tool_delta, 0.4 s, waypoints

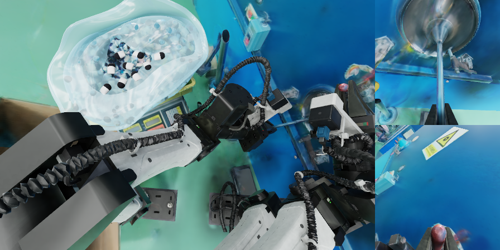R 273 301 166, 8 -11 99, 55 -82 -13, 13. L 196 455 141, 90 43 9, 22 -27 -94, 8. Camera 1071, -3 95 32, 100 4 0

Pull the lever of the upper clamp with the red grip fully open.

R508504500501504502520 L500500500500500500492
